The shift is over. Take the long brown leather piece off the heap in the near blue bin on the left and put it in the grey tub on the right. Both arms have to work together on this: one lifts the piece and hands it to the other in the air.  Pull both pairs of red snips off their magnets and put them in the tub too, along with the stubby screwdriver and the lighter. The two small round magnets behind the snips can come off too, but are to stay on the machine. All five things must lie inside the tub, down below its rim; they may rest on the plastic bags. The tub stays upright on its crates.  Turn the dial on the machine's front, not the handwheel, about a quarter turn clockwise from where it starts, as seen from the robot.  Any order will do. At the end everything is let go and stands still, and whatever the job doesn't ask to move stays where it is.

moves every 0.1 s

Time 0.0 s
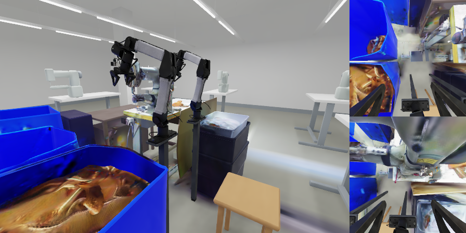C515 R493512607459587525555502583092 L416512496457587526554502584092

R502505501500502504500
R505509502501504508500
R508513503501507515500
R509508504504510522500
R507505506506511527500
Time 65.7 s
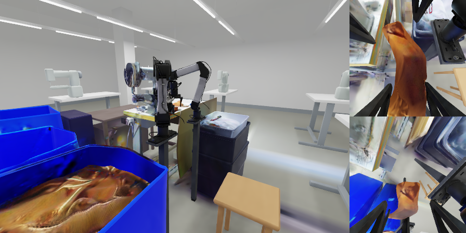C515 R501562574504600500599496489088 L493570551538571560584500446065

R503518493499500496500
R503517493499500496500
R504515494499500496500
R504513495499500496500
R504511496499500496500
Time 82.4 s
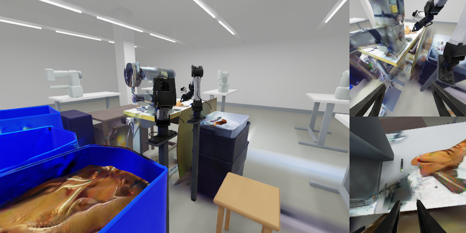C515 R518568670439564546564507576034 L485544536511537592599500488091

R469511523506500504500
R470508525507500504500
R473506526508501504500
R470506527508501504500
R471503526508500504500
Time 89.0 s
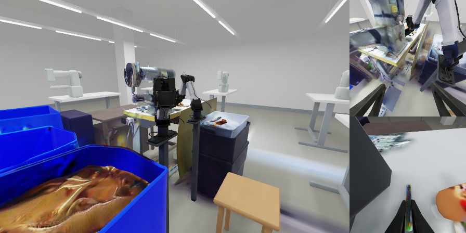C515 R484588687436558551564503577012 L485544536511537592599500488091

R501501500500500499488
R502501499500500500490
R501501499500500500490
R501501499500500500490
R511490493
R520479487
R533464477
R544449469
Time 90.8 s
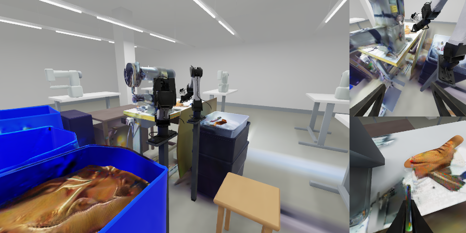C515 R519571672448561559577504564011 L485544536511537592599500488091

R538478478503506502490
R530478482503504502490
R528477483504504502490
R529478481503505502490
R536480477503507502490
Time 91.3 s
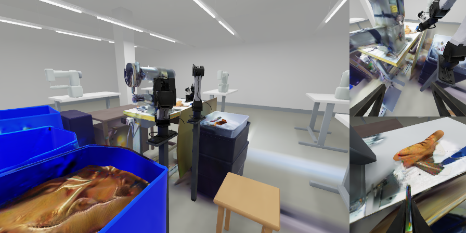C515 R534568668456562565585505553011 L485544536511537592599500488091

R528481481503505502490
R527483481503506501491
R528487480503507501490
R535489476502510501490
R526488481503508501490
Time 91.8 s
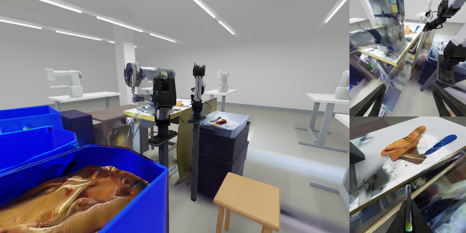C515 R548568662466563570592505540011 L485544536511537592599500488091

R526490482503510501491
R529494481503513500491
R532495482503515500490
R537495484504518499491
R538495486506520499491
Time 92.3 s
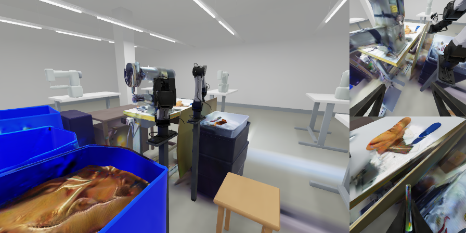C515 R559572655478566572597507523011 L485544536511537592599500488091

R533493488506517499491
R535493488506519498490
R537492489507520497491
R533491490507518497490
R536493489507519497490
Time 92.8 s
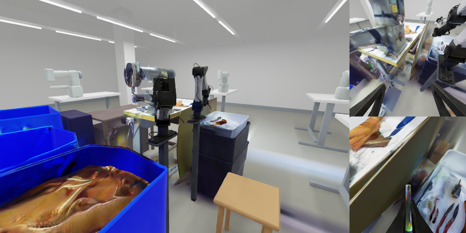C515 R571577649495568573600506501011 L485544536511537592599500488091

R539493489507520497491
R535493490507518497491
R537496489506520497491
R539499488505521497491
R535501488504519498491
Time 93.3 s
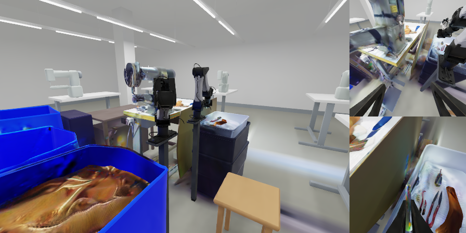C515 R584580644514567573597504478011 L485544536511537592599500488091

R537504486503520498491
R538505484503521498491
R534503486504518498491
R536505485504520498491
R538506485504521497491
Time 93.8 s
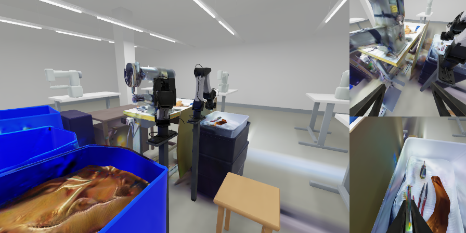C515 R597585639530568566590503456011 L485544536511537592599500488091

R535504486504519497491
R534510487504517497491
R533514489504515497491
R532519490504514497491
R528519494505511496491
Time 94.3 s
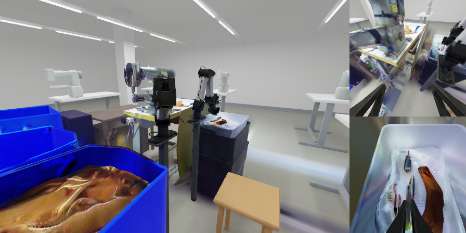C515 R606598632540572556580502440011 L485544536511537592599500488091

R526513501507507494490
R523507505508505493491
R523501508509504493490
R522490510510503492491
R520489510509502493490
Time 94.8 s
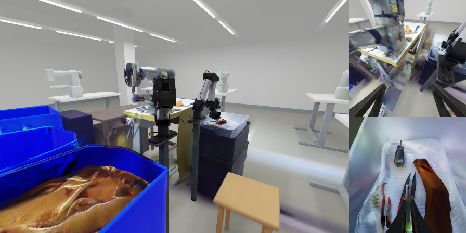C515 R610608631543572555578502437011 L485544536511537592599500488091

R517490509508502494491
R515493508507501495491
R514494506506501496490
R513494505506501496490
R512496504505501496491
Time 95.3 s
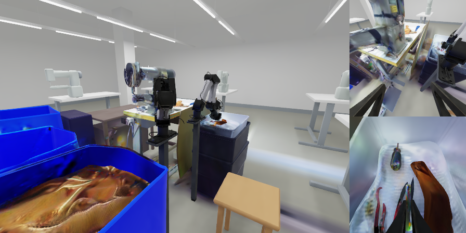C515 R612610632546569556577501436011 L485544536511537592599500488091

R510498504505500497490
R508497503504500498490
R506496501503500499491
R504496499
R503496499
R503496499
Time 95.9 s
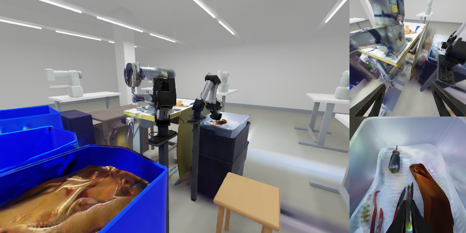C515 R614610633547567557577501436011 L485544536511537592599500488091

R503496500
R503496500
R502497501
R501497501
R500497501
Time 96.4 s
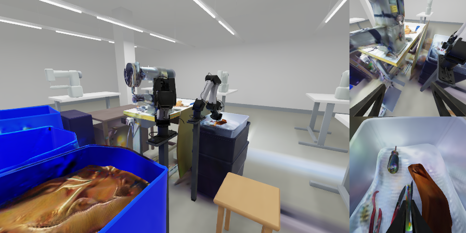C515 R615610633547567558576502436011 L485544536511537592599500488091

R500497502
R500497501
R500497501
R500498501
R500498501
R500498501
R500498501
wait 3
R500499500500500499514
R500498500500500499511
R500499500500500499509
hold
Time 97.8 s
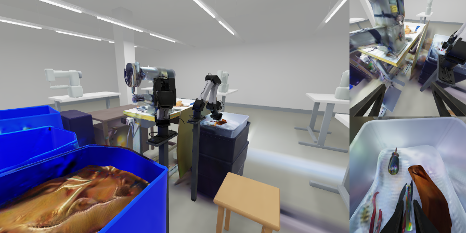C515 R615609633547566559577502436022 L485544536511537592599500488091

hold
hold
R499487499
R500473499
R499453499496500502500
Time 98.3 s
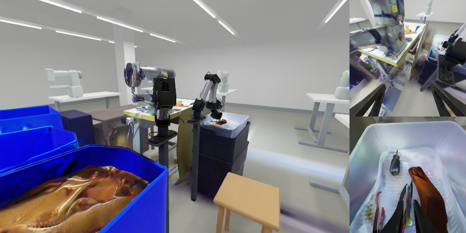C515 R615604633548565559577502436022 L485544536511537592599500488091

R498441499493499505500
R493449495485498511500
R488464491479497517500
R483478487473497521500
R477485481470496524500
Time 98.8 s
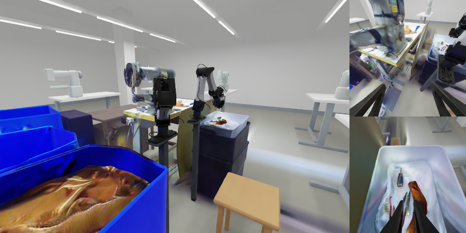C515 R618578636542572555579501438022 L485544536511537592599500488091

R475490479472496522500
R476491479476497519500
R477498480482498514500
R481500484487499509500
R487500488491499505500
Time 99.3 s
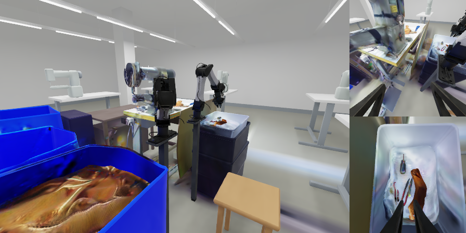C515 R613577633527587541580503440021 L485544536511537592599500488091

R493495493494500503500
R496492496496500501500
R498491498
R499492499
R499494499
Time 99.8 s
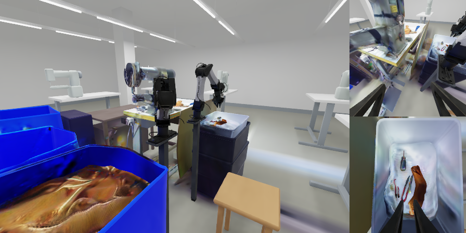C515 R612575632526589538580502441021 L485544536511537592599500488092

R499498499
hold
hold
hold
hold
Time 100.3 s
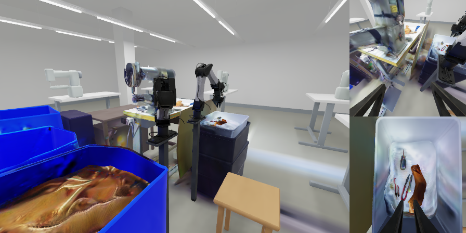C515 R611575631525590536580501441021 L485544536511537592599500488092

hold
hold
hold
hold
hold
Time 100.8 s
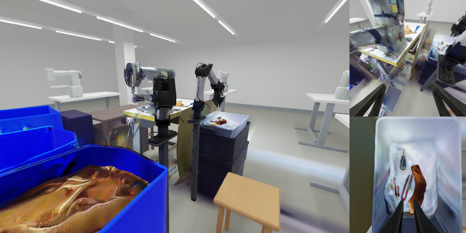C515 R611575631525590537580501441021 L485544536511537592599500488092

hold
hold
hold
hold
hold
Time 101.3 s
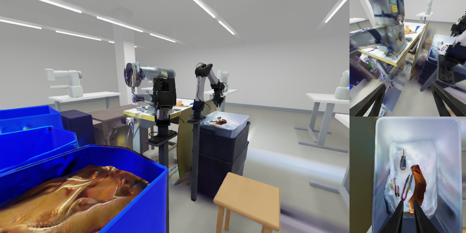C515 R611575631525590537580501441021 L485544536511537592599500488092

done
